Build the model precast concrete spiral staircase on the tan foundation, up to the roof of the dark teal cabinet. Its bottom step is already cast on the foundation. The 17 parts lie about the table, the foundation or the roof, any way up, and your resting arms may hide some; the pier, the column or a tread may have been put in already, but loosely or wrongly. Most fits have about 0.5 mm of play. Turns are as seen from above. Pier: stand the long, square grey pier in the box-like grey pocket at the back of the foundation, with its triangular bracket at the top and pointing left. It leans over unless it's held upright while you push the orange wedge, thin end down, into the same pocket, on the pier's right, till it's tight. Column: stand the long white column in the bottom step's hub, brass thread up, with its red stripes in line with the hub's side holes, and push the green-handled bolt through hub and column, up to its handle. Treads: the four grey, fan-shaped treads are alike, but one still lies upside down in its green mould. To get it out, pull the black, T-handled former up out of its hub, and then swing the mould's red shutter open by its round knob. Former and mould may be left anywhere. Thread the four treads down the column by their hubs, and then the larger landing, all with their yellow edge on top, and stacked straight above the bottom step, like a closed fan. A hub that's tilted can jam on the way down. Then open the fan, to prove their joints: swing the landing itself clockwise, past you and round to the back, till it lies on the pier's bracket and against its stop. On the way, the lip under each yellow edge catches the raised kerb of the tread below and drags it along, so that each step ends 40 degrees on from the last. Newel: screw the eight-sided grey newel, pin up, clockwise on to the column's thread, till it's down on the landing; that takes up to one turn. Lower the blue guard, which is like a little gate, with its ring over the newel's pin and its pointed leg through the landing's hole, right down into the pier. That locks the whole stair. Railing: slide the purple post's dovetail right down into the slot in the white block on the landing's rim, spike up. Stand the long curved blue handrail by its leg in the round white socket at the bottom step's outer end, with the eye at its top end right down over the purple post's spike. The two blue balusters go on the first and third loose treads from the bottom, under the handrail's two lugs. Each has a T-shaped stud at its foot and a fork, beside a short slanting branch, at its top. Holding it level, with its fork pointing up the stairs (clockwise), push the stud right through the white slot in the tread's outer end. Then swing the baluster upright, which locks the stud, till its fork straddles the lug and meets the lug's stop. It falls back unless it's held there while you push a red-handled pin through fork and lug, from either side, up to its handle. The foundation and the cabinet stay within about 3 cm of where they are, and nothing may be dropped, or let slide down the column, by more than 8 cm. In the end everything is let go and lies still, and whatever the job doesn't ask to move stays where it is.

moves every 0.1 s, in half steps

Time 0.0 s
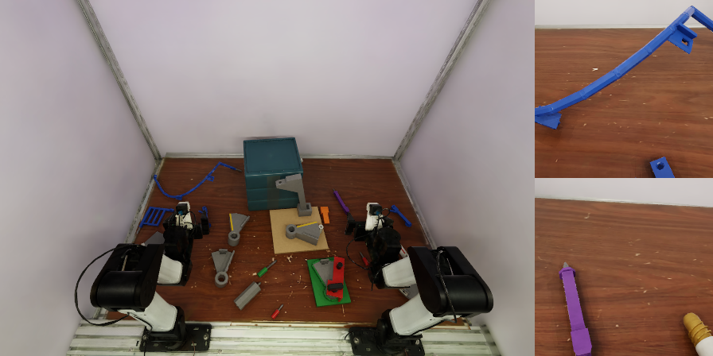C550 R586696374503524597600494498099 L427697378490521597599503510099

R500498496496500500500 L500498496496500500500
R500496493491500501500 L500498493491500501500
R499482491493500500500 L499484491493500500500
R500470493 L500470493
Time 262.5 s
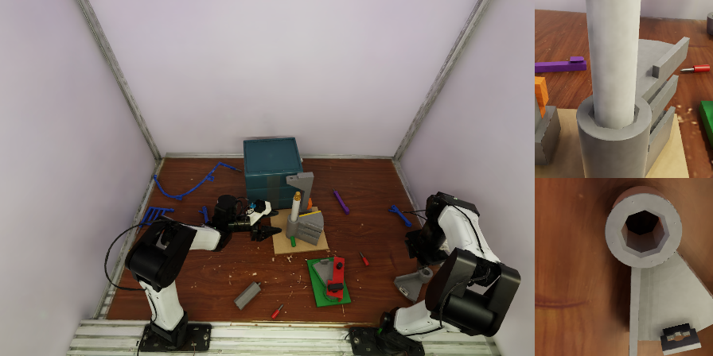C550 R614695326509599487519485403032 L509689361597517516517496401063

R494498487493500507500
R493496488493500507500
R493496488493500507500
R494496490493500504500
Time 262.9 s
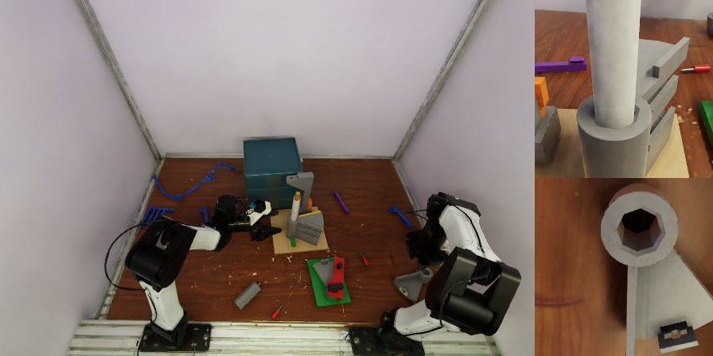C550 R614695326508599486519485403032 L509689361597517516517496401063

R495498491495500503500
R496500493
R498500497
hold
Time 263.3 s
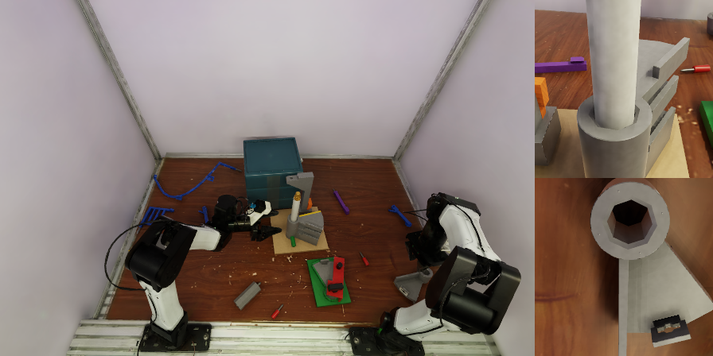C550 R613695324506598484519483403032 L509689361597517516517496401063

hold
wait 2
R509528506503500498500
R515554512507500496500
R513554510507500496500
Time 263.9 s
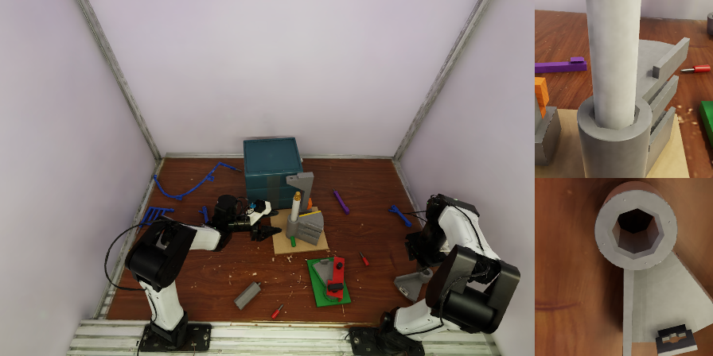C550 R614698325507599484519483403032 L509689361597517516517496401063

R509560504
R509554504504500495500
R509556499
R509542499
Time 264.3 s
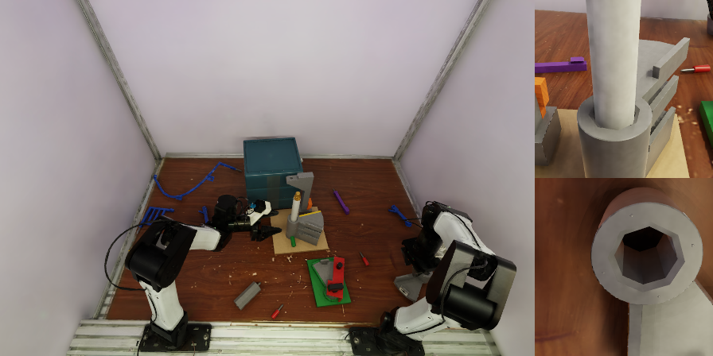C550 R614706324507599484519483403032 L509689361597517516517496401063

R509536499
R507532496501500497500
R505534492
R504532491
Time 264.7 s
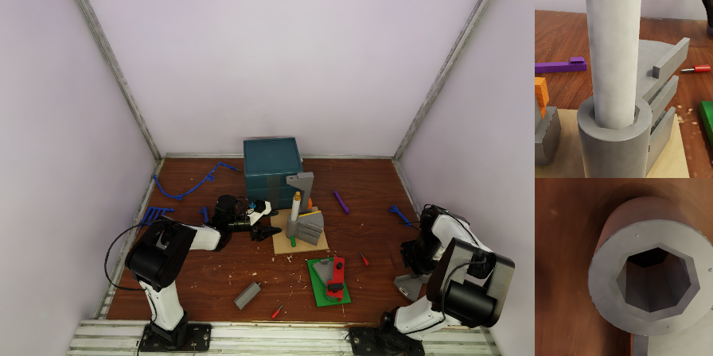C550 R615709324507599484519483403032 L509689361597517516517496401063

R501528490
R501526490497500499500
R500526488
R500524488
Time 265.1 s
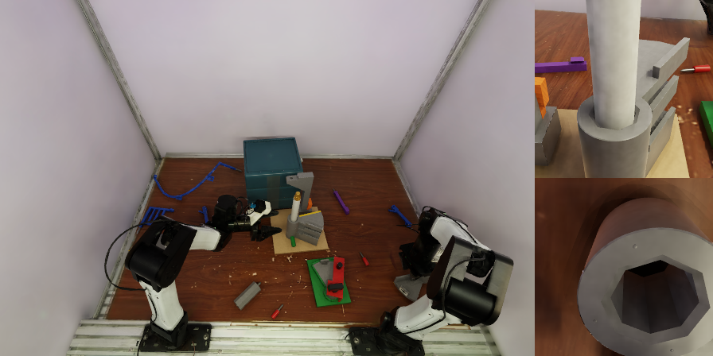C550 R614712323506598484519483403032 L509689361597517516517496401063

R500520488
R501514490
R503510493
R501510494
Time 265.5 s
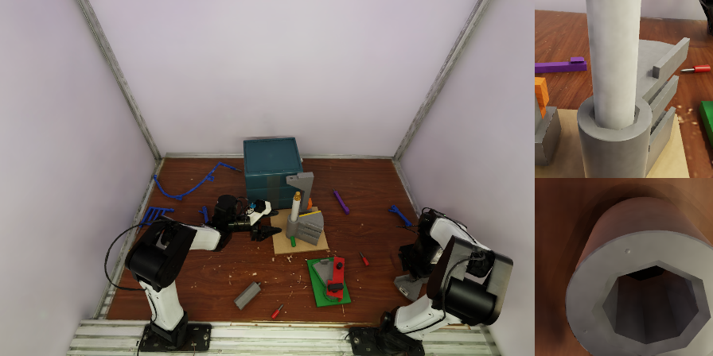C550 R614713322506598484519483403032 L509689361597517516517496401063

R500510493
R500510493
R501508494
R503504498
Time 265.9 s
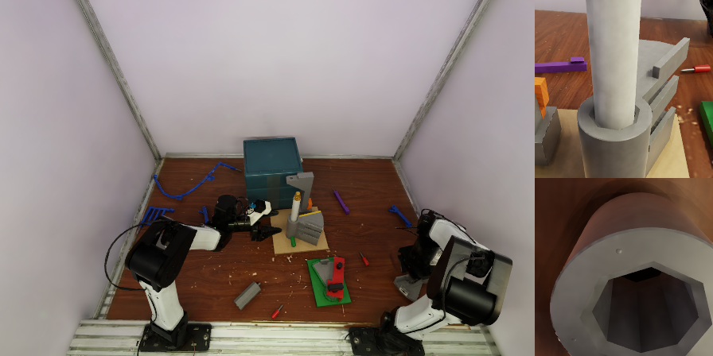C550 R614714322506598483519482403032 L509689361597517516517496401063

hold
hold
hold
hold
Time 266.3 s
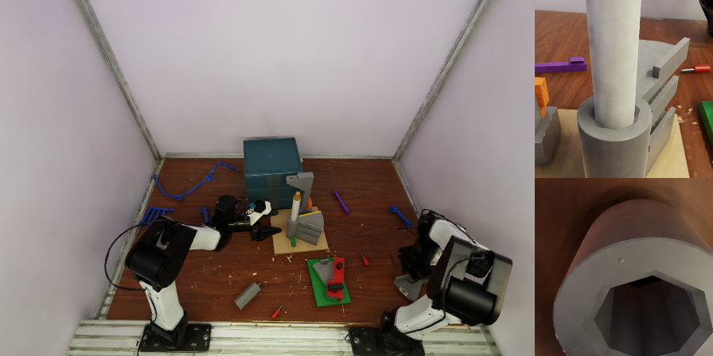C550 R615714322507598483519482403032 L509689361597517516517496401063

hold
R499498498498500501468
R499500498498500501468
R499500498498500501488
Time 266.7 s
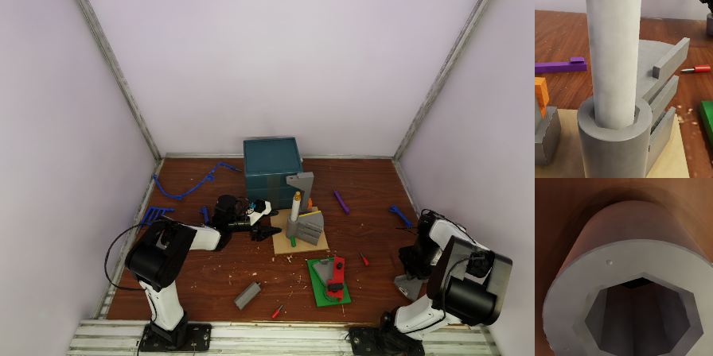C550 R615714322507598483519482403005 L509689361597517516517496401063

hold
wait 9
R494476494499498503496 L486480497496494490500
R490454492496496505496 L475460494495488480500
R489438516505484504496 L455446481489480471500
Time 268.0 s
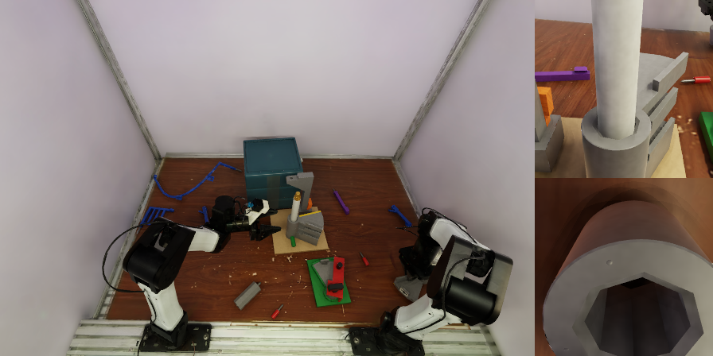C550 R614712321505598480520480404006 L508686360597512519519495402063

R491430546517474501496 L442440470482474464500
R489432570527462502496 L438440463476472461500
R484438580532454502496 L438436463475470459500
R479442588533450501496 L442440463474468457500
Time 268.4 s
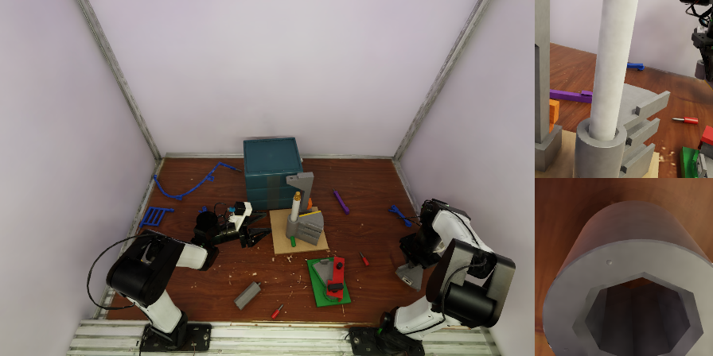C550 R614704329507599490536488408006 L499677354595499531530480407063

R476442590533448501496 L446446462471466457500
R475438593537448499496 L449456466468466459500
R475436597539448499496 L451462469466464460500
R473434597539448499496 L454468472464464461500
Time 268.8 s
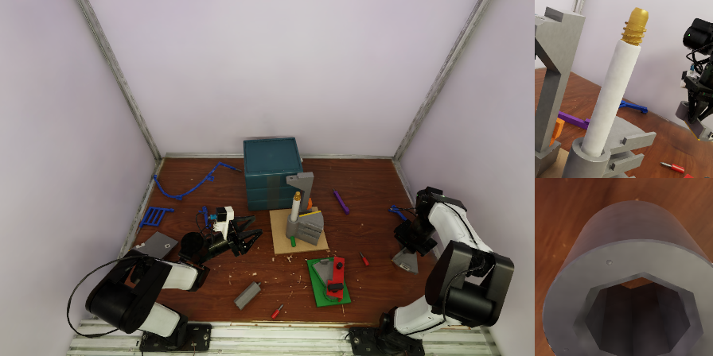C550 R610699340506600502558498419006 L492669348587486547539462416063

R469432599541448498496 L457478472463462462500
R466430601542446495496 L458486477461460463500
R463430600544446494496 L457494480457458465500
R460428600544446494496 L458502486458458470500
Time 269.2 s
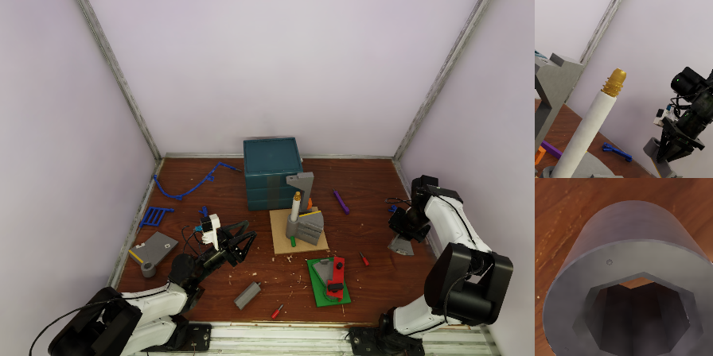C550 R606693351504599515576507436006 L487657340575472560539446426063

R460426602546448495496 L460510492458458474500
R457424602546446495496 L463522501459460478500
R452424602546446495496 L466532507459462483500
R449422600547446492496 L469534510460464485500
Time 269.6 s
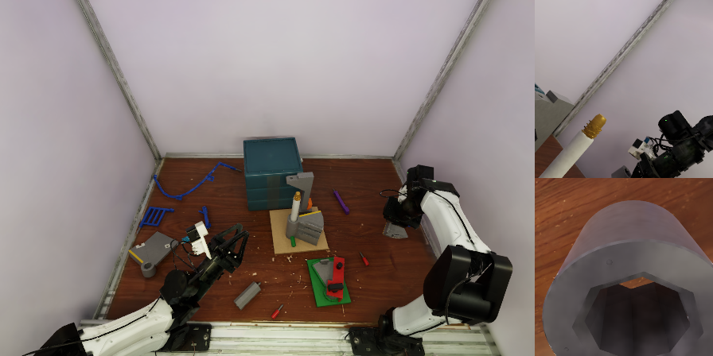C550 R601686361500596529590512458006 L482649335560465572535431437063

R445422597547446492496 L471526506463464485500
R442424597547446492496 L470512504466466483500
R441422595548446494496 L472498503470466481500
R436418595550448493496 L468484505471464476500
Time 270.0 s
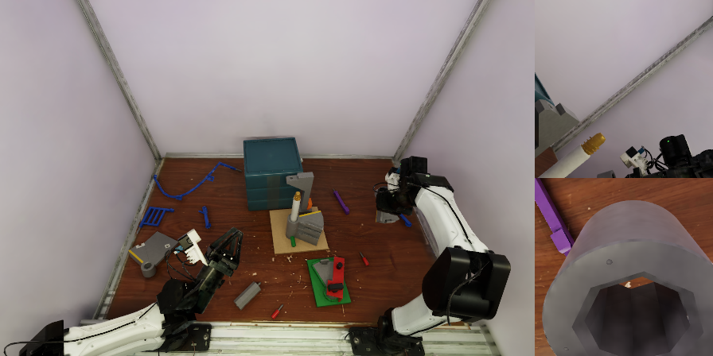C550 R594680371495591541598513483006 L479645332546467582530419450063

R433416593550446493496 L469482503471462476500
R429412591551446492496 L470480504470462474500
R428410589551446492496 L469472503471462471500
R426408583554448493496 L471470506473466475500
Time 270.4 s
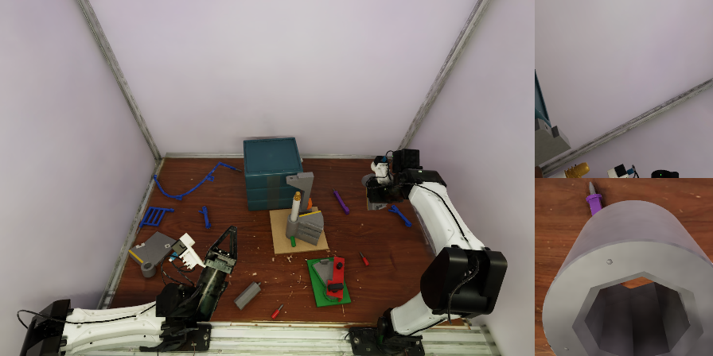C550 R585674379487585550599510508006 L476638331529471591520409465063

R424406582554448493496 L475470506476470477500
R421404577557448493496 L483480506482476485500
R418400576559446492496 L496492505485484495500
R415398571559446492496 L504504502491492505500
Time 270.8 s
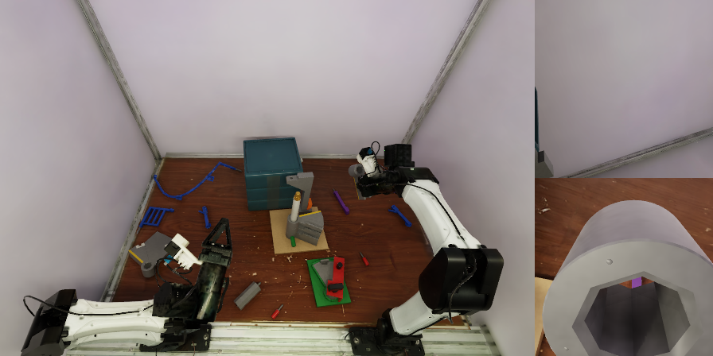C550 R576669386479579558595502532006 L472632332516476596510404475063

R411396569559448492496 L508510502495496510500
R410392564561448493496 L512514500498498513500
R409392558561448493496 L516514499498500513500
R409390554564448494496 L516512499498500513500
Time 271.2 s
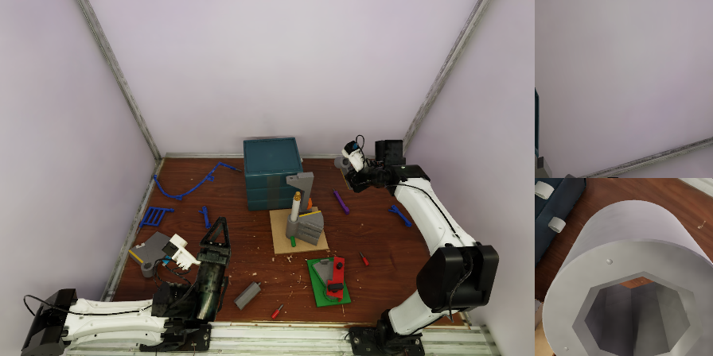C550 R565663392469570564585491552006 L471632332513477596509403476063

R407388550564450494496 L518514498499502514500
R403386545565450495496 L516512499499502514500
R403384541567450494496 L512508500500502512500
R404384535568450496496 L507506500501500509500
